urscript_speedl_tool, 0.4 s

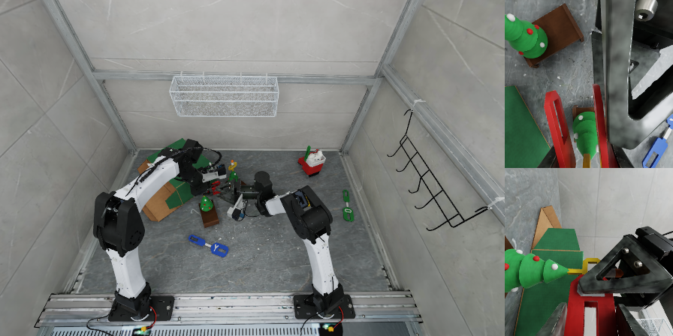R -119 733 496, -100 1 1, -1 -100 -1, 43. L -157 734 504, 38 92 12, 30 0 -95, 39. Camera 876, 2 76 65, 100 -2 0

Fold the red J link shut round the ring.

speedl(in_tool([-0.008, 0.002, 0.003, 0.01, 0.09, 0.00]), a=5) # right
rq_move(255) # right
speedl(in_tool([0.006, 0.000, 0.000, 0.00, 0.01, 0.00]), a=5) # left
rq_move(187) # left
